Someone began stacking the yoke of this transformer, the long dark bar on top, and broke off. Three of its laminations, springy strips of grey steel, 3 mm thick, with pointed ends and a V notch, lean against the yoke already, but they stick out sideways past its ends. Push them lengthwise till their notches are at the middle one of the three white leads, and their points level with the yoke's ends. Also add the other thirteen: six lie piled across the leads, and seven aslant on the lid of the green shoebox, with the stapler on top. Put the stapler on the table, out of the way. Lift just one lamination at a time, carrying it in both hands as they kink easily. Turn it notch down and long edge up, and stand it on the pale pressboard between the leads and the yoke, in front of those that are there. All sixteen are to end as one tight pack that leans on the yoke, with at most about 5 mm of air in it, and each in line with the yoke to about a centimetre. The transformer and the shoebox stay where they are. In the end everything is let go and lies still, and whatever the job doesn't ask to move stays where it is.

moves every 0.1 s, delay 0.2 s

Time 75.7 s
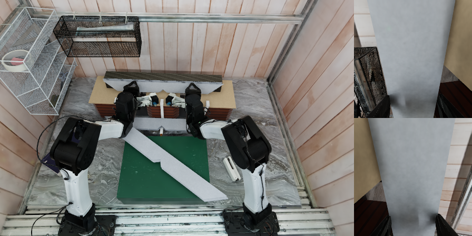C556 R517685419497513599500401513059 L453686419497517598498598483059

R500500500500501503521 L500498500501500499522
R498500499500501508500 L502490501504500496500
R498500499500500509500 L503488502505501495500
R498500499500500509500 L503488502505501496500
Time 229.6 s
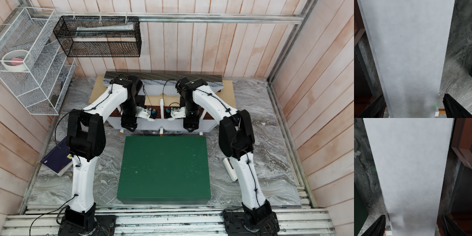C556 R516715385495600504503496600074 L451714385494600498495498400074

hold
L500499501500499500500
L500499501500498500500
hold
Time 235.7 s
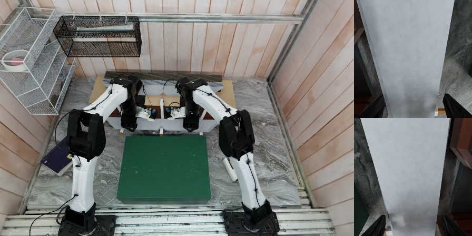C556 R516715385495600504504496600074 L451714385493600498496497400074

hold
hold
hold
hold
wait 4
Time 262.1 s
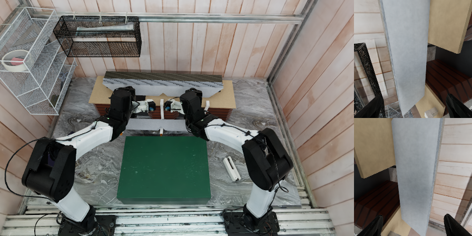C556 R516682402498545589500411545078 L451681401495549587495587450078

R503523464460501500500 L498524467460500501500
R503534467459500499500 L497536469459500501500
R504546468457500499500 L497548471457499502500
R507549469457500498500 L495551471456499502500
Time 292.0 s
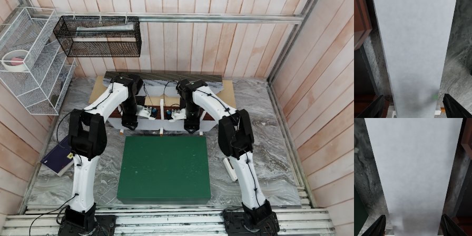C556 R517718384497600501502499600074 L452713386493600498496498400074

R500493503503500502500 L502503498
R500493503503500501500 L502503498
R501493502503500501500 L502503498
R501494502503500501500 L501503498
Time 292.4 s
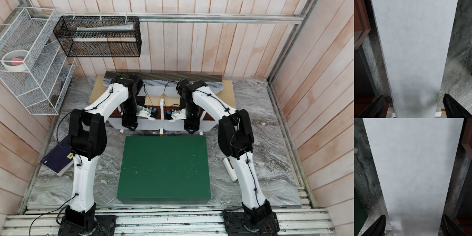C556 R517718384496600501502499600074 L452714386493600498495498400074

R501494502 L501502498
R500494503
R500497503 L501498501
L501498501
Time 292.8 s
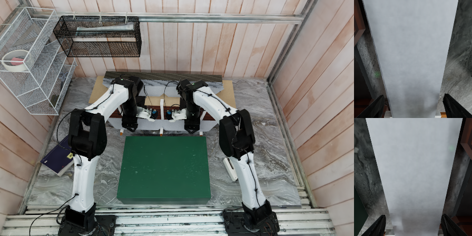C556 R517716384495600503502497600074 L451716385493600497495497400074

R501502500 L501498500
R501502499 L501498500
R501502500 L501497499
L501497500
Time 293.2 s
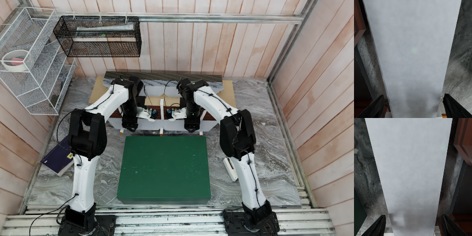C556 R517716385495600504502496600073 L451716385493600498495497400074

L500497500
L500497500
L499497500
L499497500
L500497500
L500497500
L499498500
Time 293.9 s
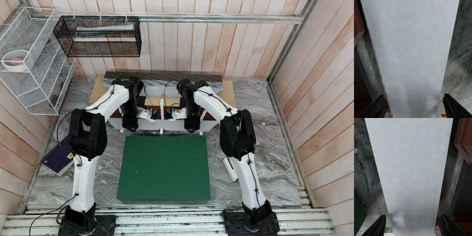C556 R517716385495600504502496600073 L452715385493600498495498400074

L499499500
hold
hold
hold
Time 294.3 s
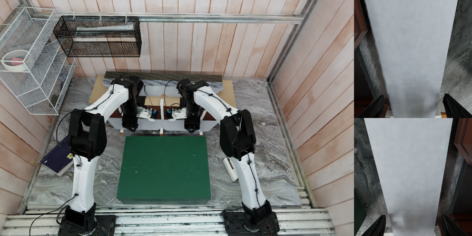C556 R517716385495600504503496600073 L452715385493600498495498400074

R500501499499502500500
hold
hold
hold
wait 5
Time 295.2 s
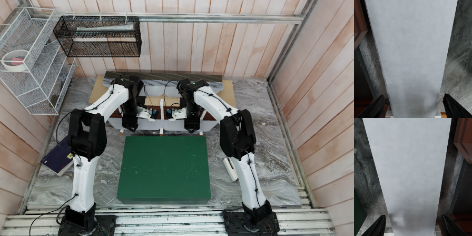C556 R518716384496600504504496600073 L452715385493600498495498400074

hold
hold
R499502500
R500502500
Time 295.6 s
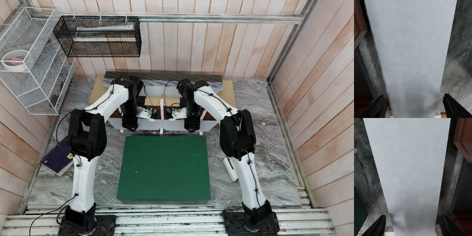C556 R518716385496600504504496600073 L452715385493600498495498400074

R500503500
R500503500500498500500
R499502500
R499502500
R499502500
R499502500
R499502500
R499502500
hold
R500502499
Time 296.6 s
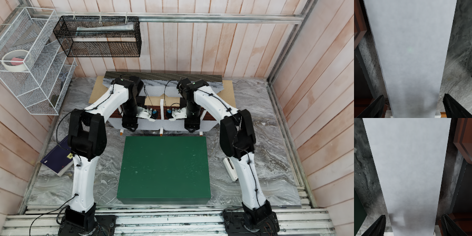C556 R517716385495600504503496600073 L452715385493600498495498400074

R500502498
R501501498
hold
hold
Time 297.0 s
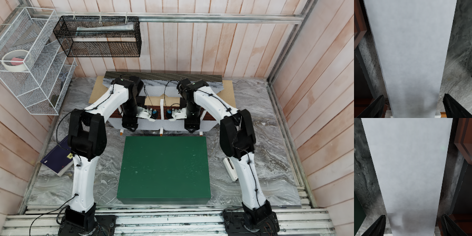C556 R518717385496600504503496600073 L452715385493600498495498400074

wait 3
R500498500500502501500
hold
R499498500
R499498501
R500498501
R500498501
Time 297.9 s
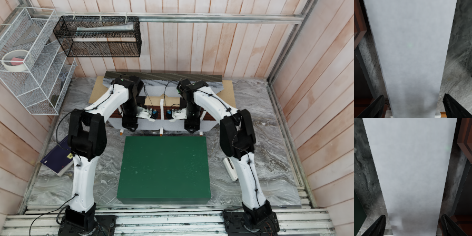C556 R518717384495600503503497600073 L452715385493600498495498400074

R500498501
hold
hold
R500498501
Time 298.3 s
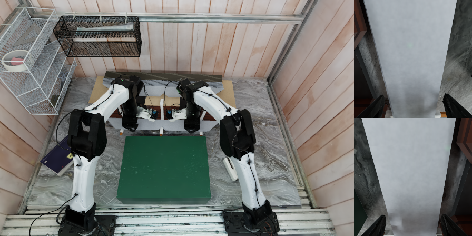C556 R517717384495600503504497600073 L452715385493600498495498400074

R500498501
R500498501
R500498501
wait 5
R500498501501498500500
R500498501
R500498501
hold
hold
R500498501
R500498501
hold
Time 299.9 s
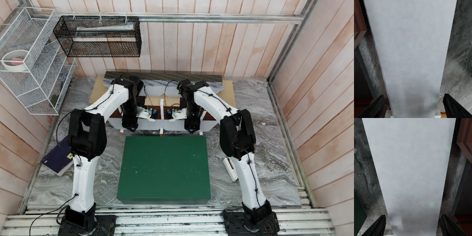C556 R518717384495600503503497600073 L452715385493600498495498400074

hold
hold
hold
hold
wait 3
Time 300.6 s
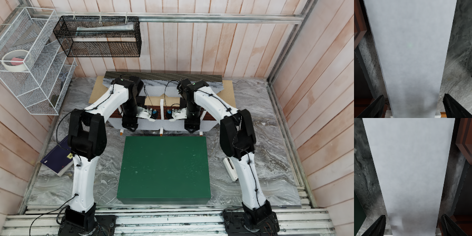C556 R517717385495600504503496600073 L452715385493600498495498400074

hold
hold
hold
R500501499499500499476 L500501500500500500476
R500501499499500499476 L501501500500500500476
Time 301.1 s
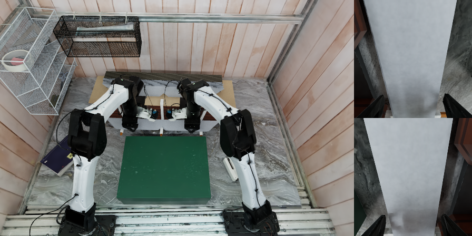C556 R517716385495600504503496600073 L452715385493600498495498400074

R500501499500500499488 L500501500500500500486
R500501499499500499492 L500501500500500500491
R500501500499500499492 L500500500500500500491
R501501500499500499492 L500500500500500500491
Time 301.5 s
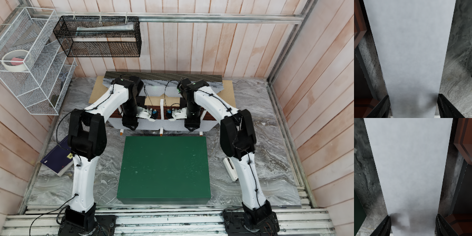C556 R517716385495600504503496600059 L452715385493600498495498400059

R501503500 L500501500
R501505499
R500505499
R500505499
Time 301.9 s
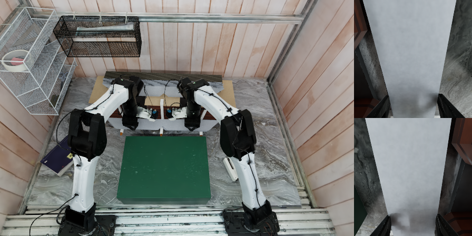C556 R517715385495600504503496600059 L452715385493600498495498400059

R500505499
R501505499
R501505499
R501504499
R500504499
R500503499
R500502499
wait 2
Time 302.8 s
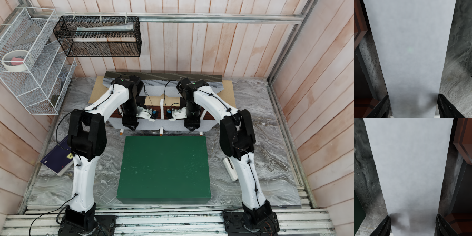C556 R517716385496600504502496600059 L452715385493600498495498400059

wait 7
R501498498 L500498500
R501496497 L500496499
R500487502507501500490 L500487504506500500490
R499478507514501500490 L501478509514499499490
R500463512526503500490 L502463514525499499490
R499448518536503500490 L503449520536499498490
R500438519541504500490 L503438522541499498490
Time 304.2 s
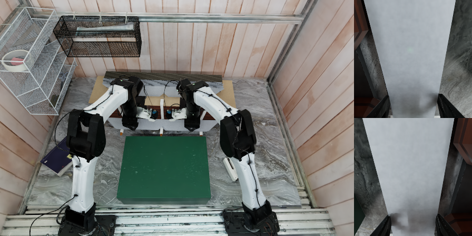C556 R517715384496600509502491600059 L452714385494600503496503400059

R500433521544503501490 L502434523543498498490
R501436519543503501490 L503436522542498499490
R502439516542503500490 L503440519541498499490
R502439515542503500490 L502441518541498499490
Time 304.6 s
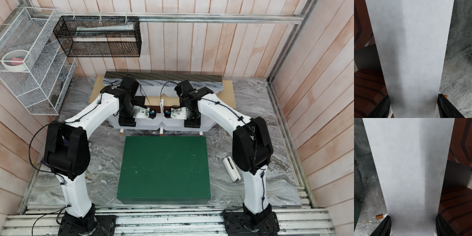C556 R517700385497591541502459591059 L452698385495593536495536407059

R501437514542503500490 L501438518542498498490
R501434515543502500490 L501434520543498498490
R501431516544502500490 L501431521544498498490
R500432526545501501490 L503432531546499497490
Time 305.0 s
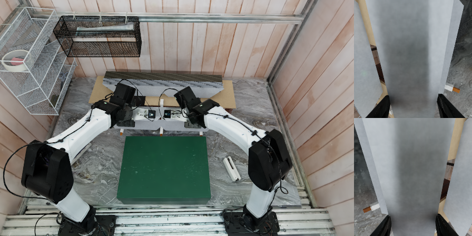C556 R517688385499574567502433574059 L452687385495577563496563422059

R499434536547500501490 L504434540547499496490
R498438546547499501490 L504437550548500496490
R499439550548499501490 L505439554549500496490
R498450548544499501490 L506451554545501496490
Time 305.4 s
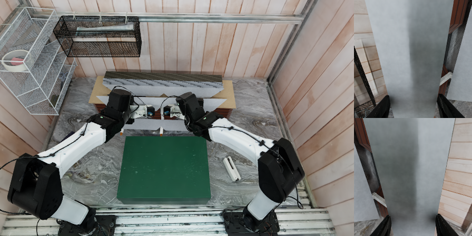C556 R517677393498546589502411546059 L452676392495551586496586449059

R497464544539498501490 L505463549540501496490
R499487532528499501490 L504485536528501497490
R500504522518499501490 L504501526519501498490
R501511512511499500490 L503509517512501498490
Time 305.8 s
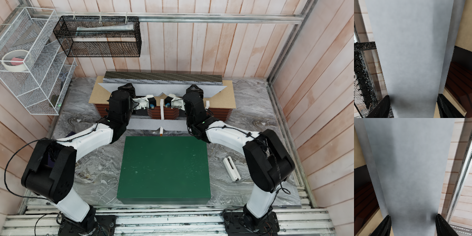C556 R518674408499519598501402519059 L452675407495524597497597476059

R501513507507499500490 L503513513508502498490
R501508504506499499490 L502507510507502498490
R501504503506499499490 L502504509506502499490
R500501503506498499490 L503500508506502499490
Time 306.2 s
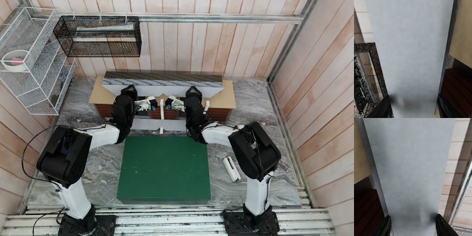C556 R518684411499517599501401517059 L452684411494522597497597478059

R501499503506499498490 L504498507506502499490
R501497501505499498490 L504496506505502499490
R501498500504499498490 L503498506504502499490
R501497499503499498490 L503498505503502499490
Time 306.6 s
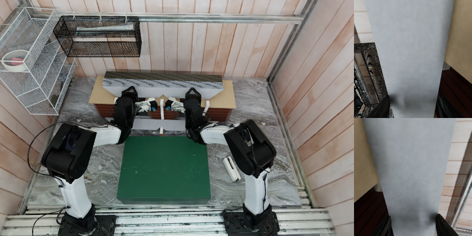C556 R518686412499515599501401515059 L452686411494521598496598479059

R501497499503499498490 L503497505503502499490
R501498499503499498490 L503497504503502499490
R502497499503499498490 L504498504503502499490
R501497499503499498490 L503498504503502499490
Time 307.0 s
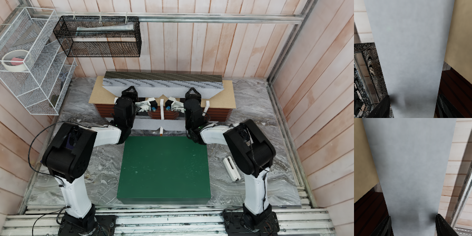C556 R518686412499515599501401515059 L452686412494520598496598479059

R501498499503499498490 L503497504503502499490
R501498499502500498490 L503498504502502499490
R501498499 L503497503
R501498499 L503498502
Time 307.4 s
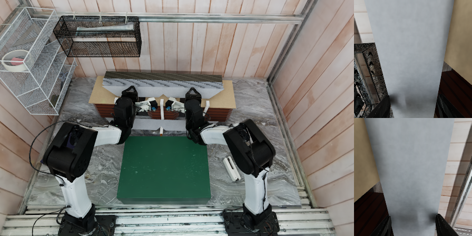C556 R518686412498513599501401513059 L452686412495519598496598481059

L502498502
L502498501
L502498501
L501498500
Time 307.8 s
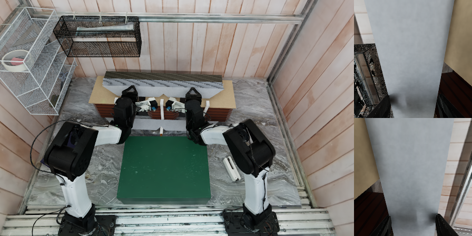C556 R518685412498513599501401513059 L452686413496518598497598482059

hold
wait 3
R500500500500499498509 L500499500500499500508
hold
hold
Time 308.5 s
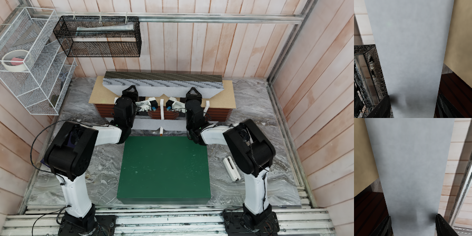C556 R518685412499512599500401512059 L452686413496518598497598482059

L498498500
L498498499
L498499499
R500499500500501503500 L498499499
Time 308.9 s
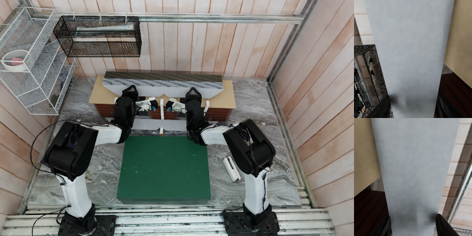C556 R518685412498512599497401512059 L452686413496519598497598481059

R500499500500501503500 L498499499
R500500500500501503500 L498499499
R500500500500500503500 L498499500
L498499500501500500509
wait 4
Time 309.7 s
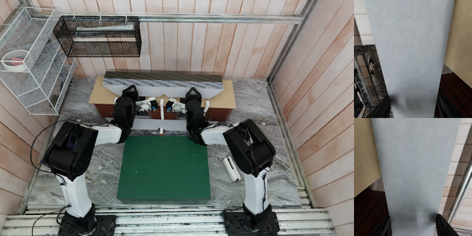C556 R518686412498513599497401513059 L452686413496519598496598481059

R500498500501501502514
hold
R500497500501500502494
R499495501502500502486
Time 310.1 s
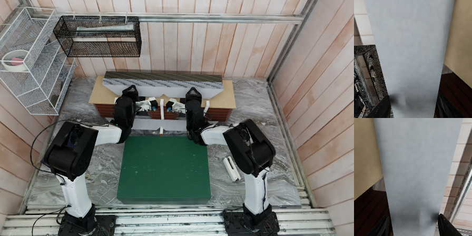C556 R518687412499514599497401514072 L452686413496519598496598481059

R499495501502500501492
hold
hold
R500498500
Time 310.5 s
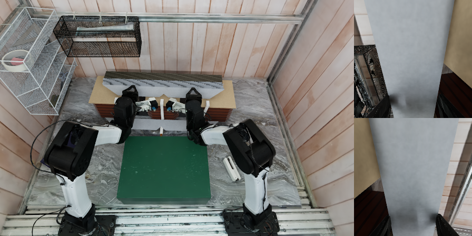C556 R518686412498513599499401513060 L452686413496518598496598482059

R500498500500500500531 L500499500500500499531
R500498500500500500531 L500499500500500499531
R499498500500500500517 L500500500500500500518
R499497501
R499496501
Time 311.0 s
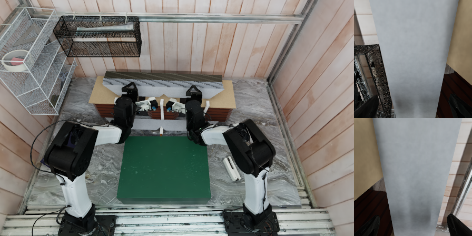C556 R518686412498514599498401514090 L452685413496517598496598483089

R499496501
R499496498 L500502497
R499496496 L500502494
R499496490 L499502489
R499496485 L499498486
R500493482500500501500 L499490485500499499500
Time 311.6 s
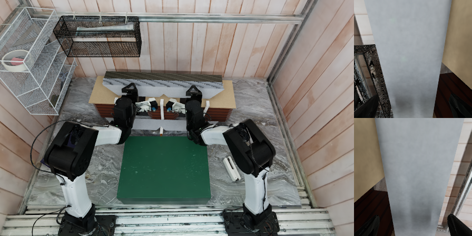C556 R518687412498514599498401514090 L452688412496519598496598480089

R501488484499501502500 L500484486499499498500
R502484481493502503500 L501483482492499499500
R502487477485502502500 L500489477484500500500
R502493473476502501492 L499498473474500501493
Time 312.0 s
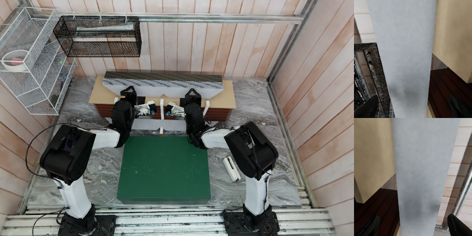C556 R517686407497517599498401517090 L452685407496520598496598479089

R501499474470502501492 L499505472468499501493
R502504474466502500491 L499510473464499502490
R502512470463501500495 L499515470461500502494
R503520466460500499493 L499521467458501503492
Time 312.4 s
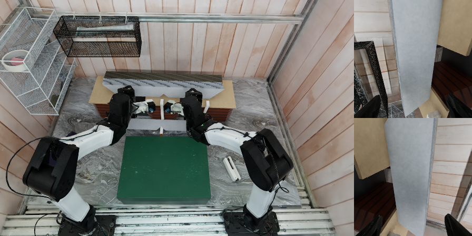C556 R517680401498540592502408540079 L451679401495544590497590456080

R504523464459499498495 L498525464457501502495
R504530467459499498500 L498532465457501502500
R505542470458499498500 L497545466456501503500
R507556472456500497500 L497556467454501503500
